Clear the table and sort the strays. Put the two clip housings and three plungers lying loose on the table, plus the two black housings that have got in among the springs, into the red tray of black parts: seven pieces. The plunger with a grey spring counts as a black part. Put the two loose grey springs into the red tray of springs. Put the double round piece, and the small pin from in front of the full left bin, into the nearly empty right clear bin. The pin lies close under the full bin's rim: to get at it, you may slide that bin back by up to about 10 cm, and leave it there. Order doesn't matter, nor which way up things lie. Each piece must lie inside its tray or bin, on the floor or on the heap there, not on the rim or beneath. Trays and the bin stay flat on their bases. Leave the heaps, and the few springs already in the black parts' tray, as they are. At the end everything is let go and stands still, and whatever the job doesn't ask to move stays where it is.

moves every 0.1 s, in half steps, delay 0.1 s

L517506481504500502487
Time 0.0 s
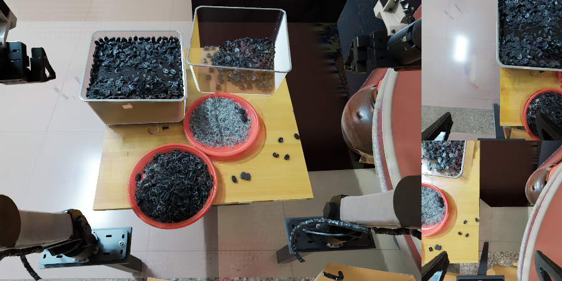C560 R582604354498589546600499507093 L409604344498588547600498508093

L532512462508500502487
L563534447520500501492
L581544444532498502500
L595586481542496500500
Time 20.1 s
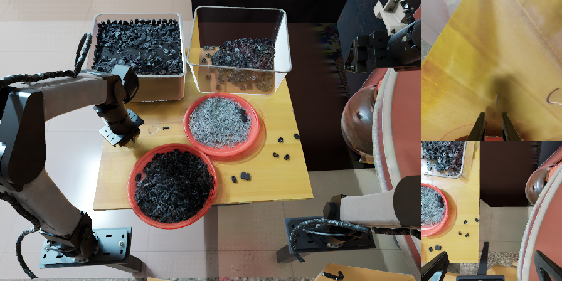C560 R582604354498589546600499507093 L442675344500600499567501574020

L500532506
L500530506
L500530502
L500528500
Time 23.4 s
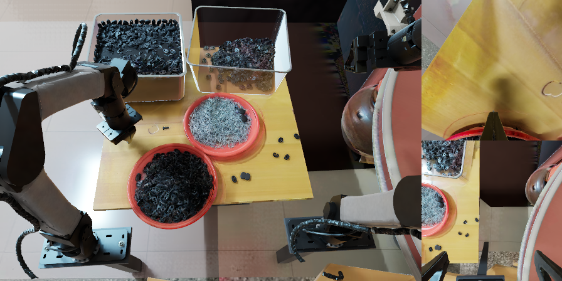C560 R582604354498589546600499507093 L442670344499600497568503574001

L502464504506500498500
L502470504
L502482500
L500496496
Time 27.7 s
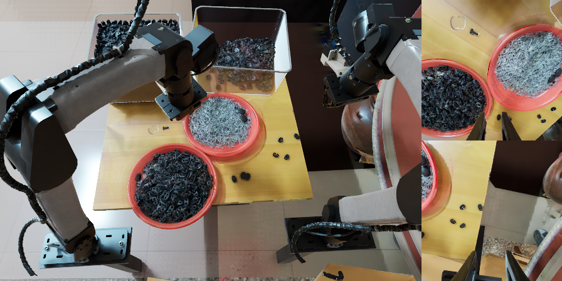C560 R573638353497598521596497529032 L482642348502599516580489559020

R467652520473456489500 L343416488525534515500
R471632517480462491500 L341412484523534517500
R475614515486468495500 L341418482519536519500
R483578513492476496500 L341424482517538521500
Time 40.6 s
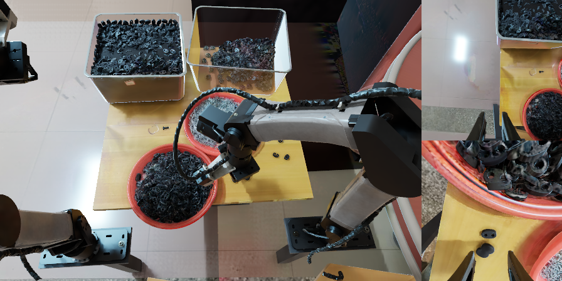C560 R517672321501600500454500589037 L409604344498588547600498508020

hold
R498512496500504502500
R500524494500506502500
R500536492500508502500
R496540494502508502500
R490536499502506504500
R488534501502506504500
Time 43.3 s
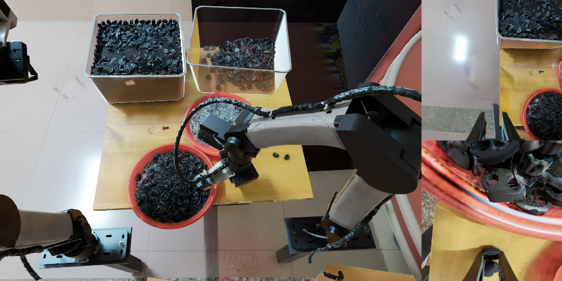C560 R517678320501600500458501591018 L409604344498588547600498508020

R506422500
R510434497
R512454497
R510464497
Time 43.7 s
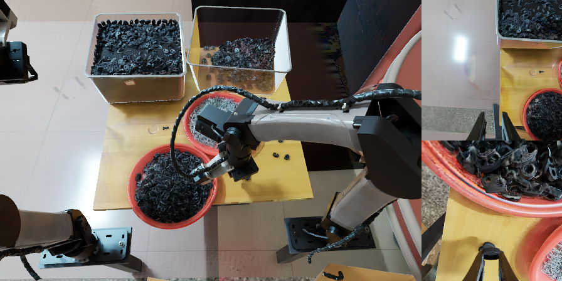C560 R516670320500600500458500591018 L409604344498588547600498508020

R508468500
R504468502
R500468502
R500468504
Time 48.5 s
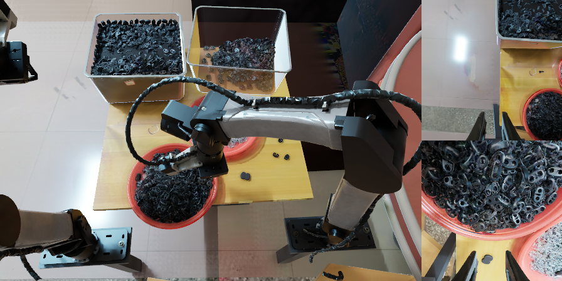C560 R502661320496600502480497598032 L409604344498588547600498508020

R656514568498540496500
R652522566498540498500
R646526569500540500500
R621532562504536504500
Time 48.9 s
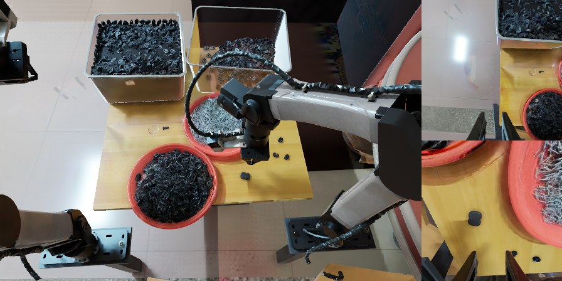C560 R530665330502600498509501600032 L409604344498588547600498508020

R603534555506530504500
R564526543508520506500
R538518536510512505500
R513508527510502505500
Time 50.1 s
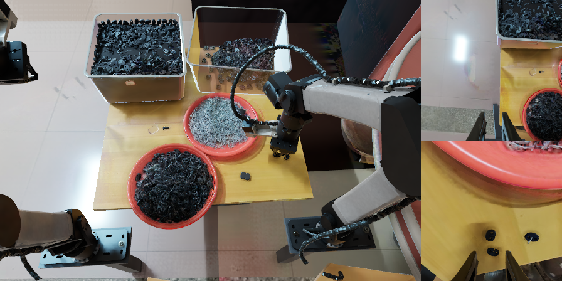C560 R549673340501600499530500595032 L409604344498588547600498508020

R498494502
R498496500
hold
hold
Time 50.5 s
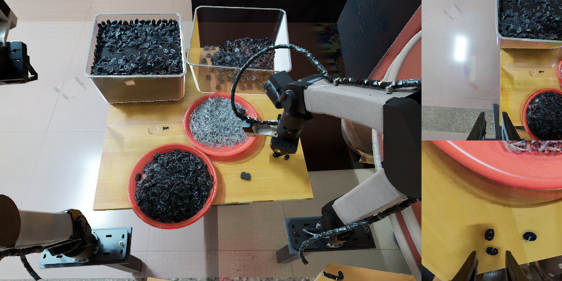C560 R549672340500600501529499596032 L409604344498588547600498508020

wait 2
R500512496498512500500
R500526494498524500500
R500536494498530500500
R498540496500530500500
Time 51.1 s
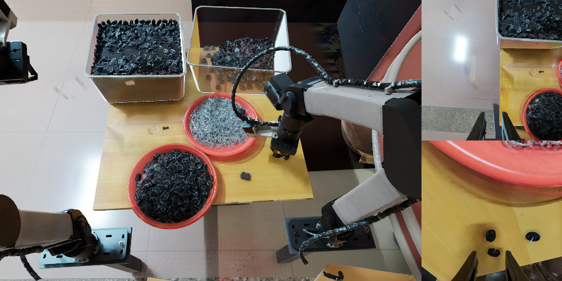C560 R549674339501600500534499594032 L409604344498588547600498508020

R496538500500522500500
R496534502500516500500
R496528504500510500500
R496524504500508500500
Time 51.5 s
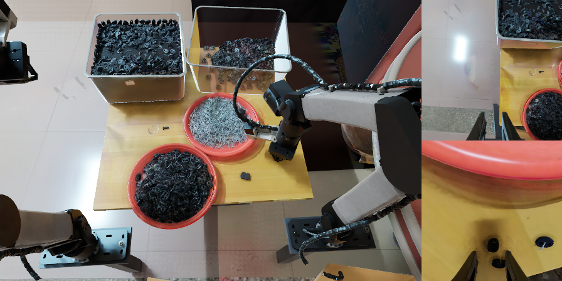C560 R549678338500600501543499590032 L409604344498588547600498508020

R496522502
R498520500
R498516500496502498495
R498514498496502498495
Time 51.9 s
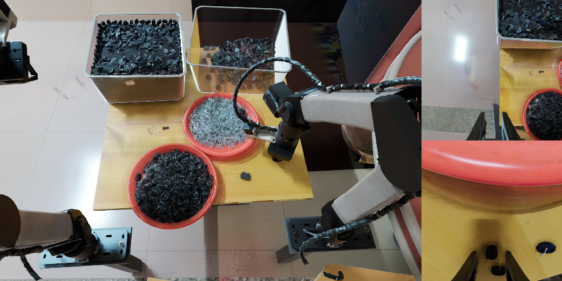C560 R549680339500600502545499590031 L409604344498588547600498508020

R498514500496502498495
R500512502498502498495
R500512502498502498495
R500510502498502496495
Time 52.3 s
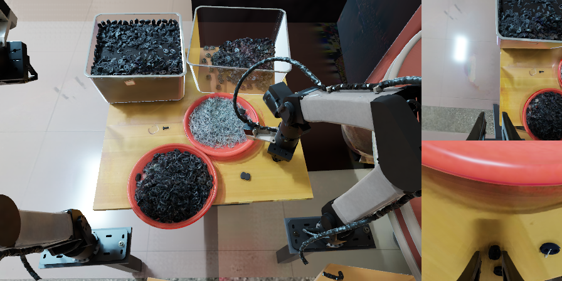C560 R549680338499600500545500589024 L409604344498588547600498508020

R502510500498502496495
R502510500498502496495
R502510498498500498495
R502508498498500498495
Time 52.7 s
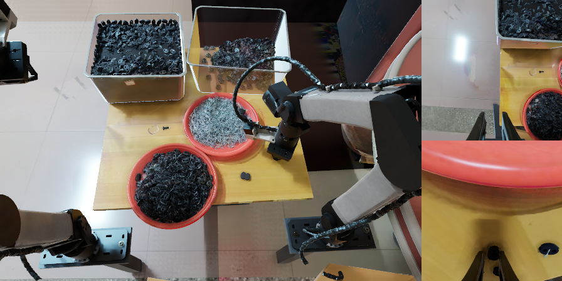C560 R549680338499600500545500589018 L409604344498588547600498508020

R502500498498500498495
R502492498498500498495
R502468498498500498495
R500444500500500498495
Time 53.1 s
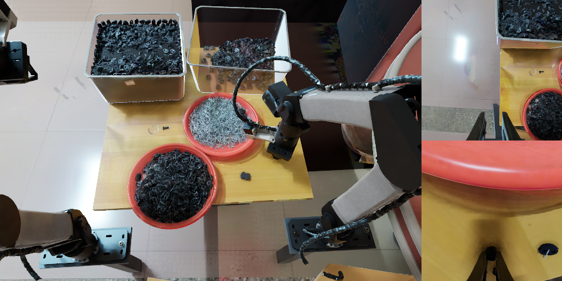C560 R549680338499600500545500589012 L409604344498588547600498508020

R500426502500500498495
R498414502502500500495
R502426498502500500495
R503440490500500500508
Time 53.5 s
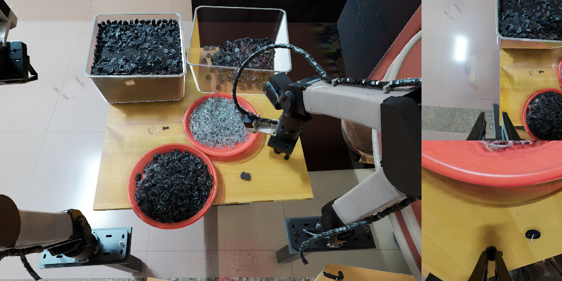C560 R548672340500600500545500589011 L409604344498588547600498508020

R505460488
R504470492
R502474498
R500474502
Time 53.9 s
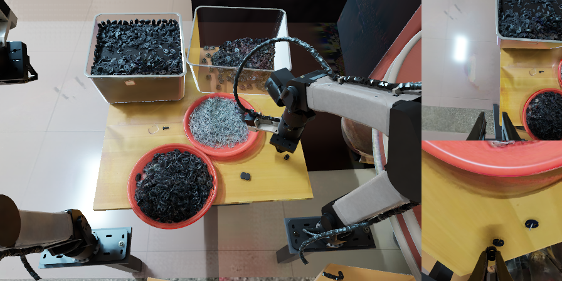C560 R549669338501600498545501589011 L409604344498588547600498508020

R498474504
R498474504
R498478504
R500486502
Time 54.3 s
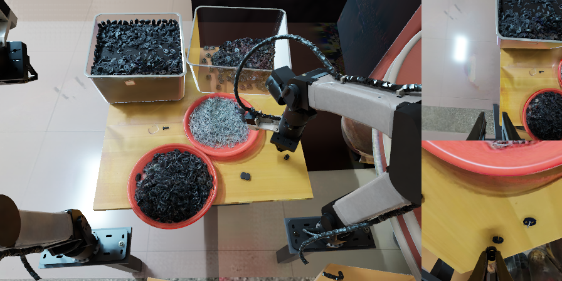C560 R549667339500600500545500589011 L409604344498588547600498508020

R500496498
hold
hold
hold
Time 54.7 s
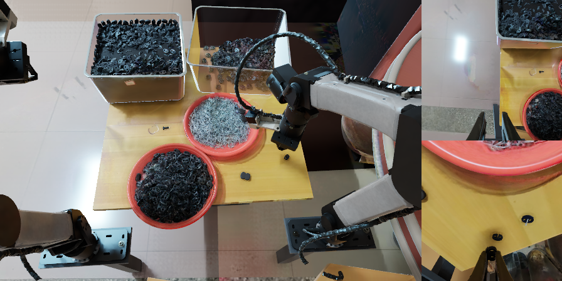C560 R549666339500600500545500589011 L409604344498588547600498508020

hold
R478496497
R455490490
R411484480
R380486472
R360496465496508498500
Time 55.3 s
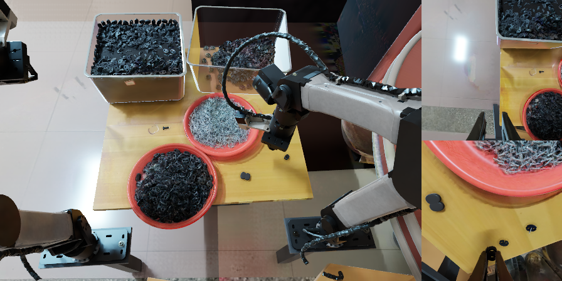C560 R539663337499600503542498591011 L409604344498588547600498508020

R354504461494512496500
R354510461494516496500
R352514463496516496500
R354524463496516496500
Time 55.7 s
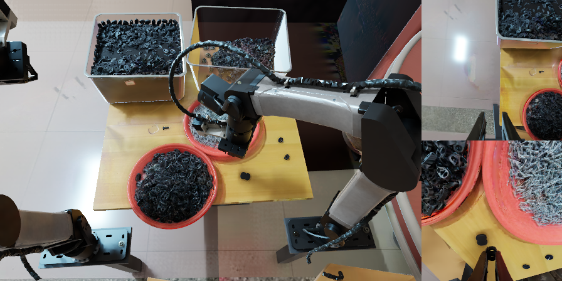C560 R512661331499600502539499592011 L409604344498588547600498508020

R356534463496516496500
R378546468496514494500
R399554473496512494500
R437550481496510494500
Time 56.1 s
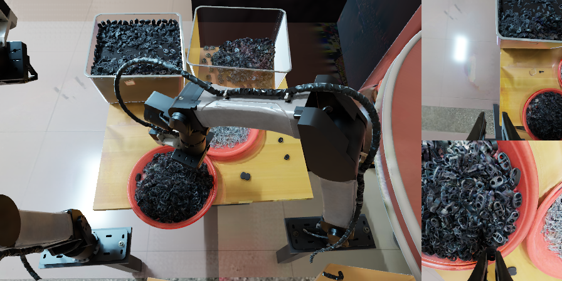C560 R487665325498600502541499591011 L409604344498588547600498508020

R461544488496510494500
R484532495498508496500
R492524500498506496500
R498520500498502496522
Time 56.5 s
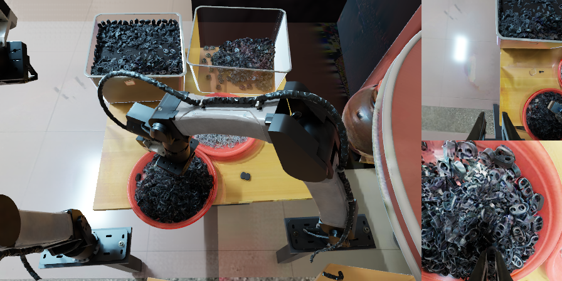C560 R480669323499600501545499589011 L409604344498588547600498508020

R498520500498502496522
R500522498496500496513
R500522498
R500518498
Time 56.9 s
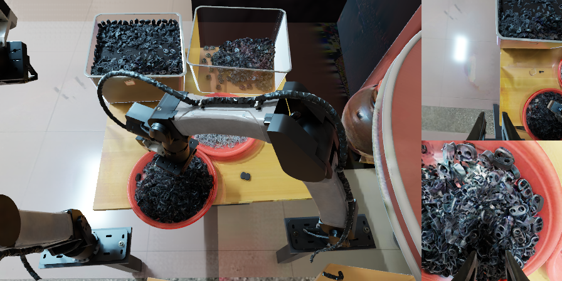C560 R480670323500600501545499589032 L409604344498588547600498508020

R500510500
hold
hold
hold
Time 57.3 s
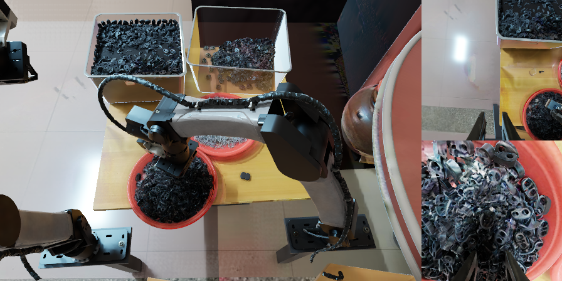C560 R480671323501600500545499589032 L409604344498588547600498508020

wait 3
R510470505502500504506
R522442509504502508506
R567422517507504512500
R609404525509504514500
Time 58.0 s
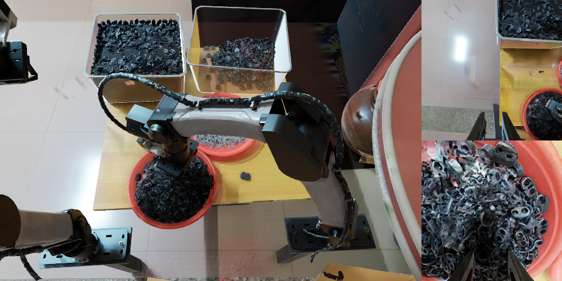C560 R481669323500600500546500589037 L409604344498588547600498508020

R646428531506504510500
R652460534506502506500
R658496532502500498500
R656514530
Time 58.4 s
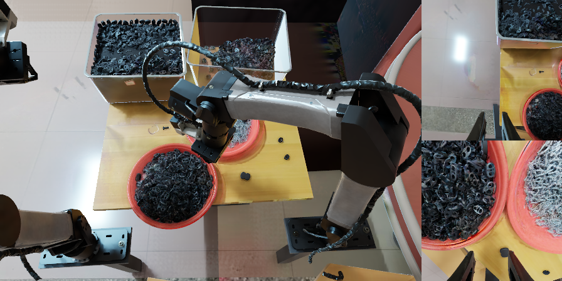C560 R504659328496600503551500586037 L409604344498588547600498508020

R654518530502496498500
R652520528502494498500
R650530526500492498500
R648542527500492498500
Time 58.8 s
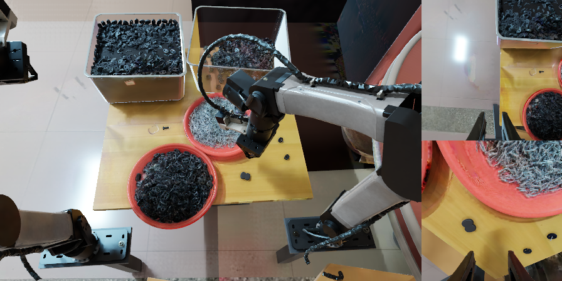C560 R531662333500600501556500583037 L409604344498588547600498508020

R627548520500490498500
R603546517502488500500
R565534513506486502500
R541526510506486502500
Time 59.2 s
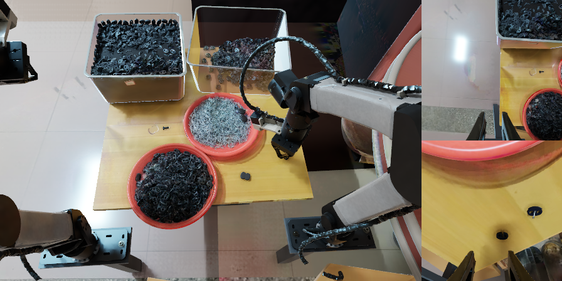C560 R552670337501600497558502581037 L409604344498588547600498508020

R520514507506488502500
R510508503506490502500
R506506498504494500500
R506506492
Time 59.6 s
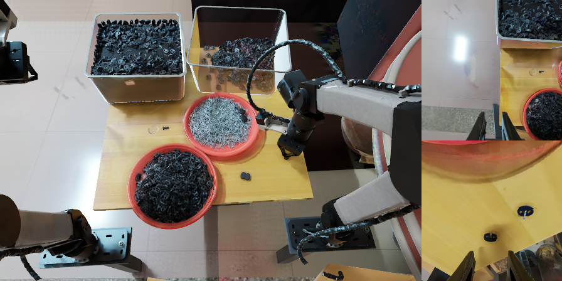C560 R555672339500600500555500584037 L409604344498588547600498508020

R507504490
R507504490
R508502492
R504498498
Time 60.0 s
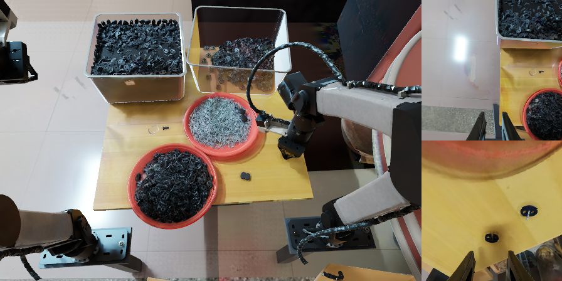C560 R555673338500600499554500584037 L409604344498588547600498508020

R504498500
hold
hold
hold
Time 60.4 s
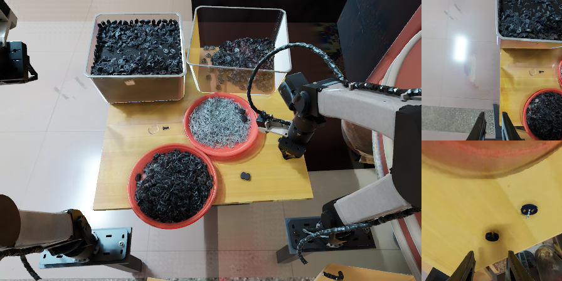C560 R555673338500600500553500585037 L409604344498588547600498508020

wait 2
R502512498
R502524496
R502534496
R500536500
R500534504
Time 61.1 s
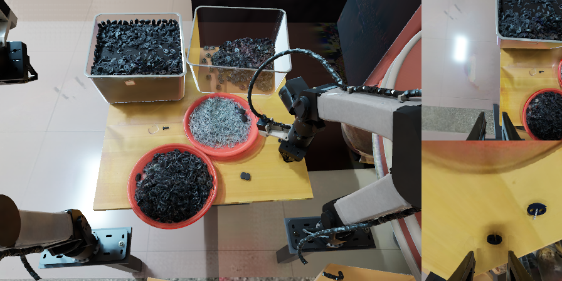C560 R556676337500600500554500584037 L409604344498588547600498508020

R498532504
R498526504
R498522504
R498518502
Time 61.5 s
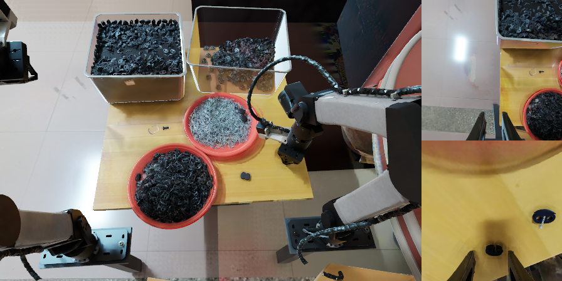C560 R556679337500600501554499584037 L409604344498588547600498508020

R500518500
R500514498496500500495
R500512498496500500495
R500512498496500498495
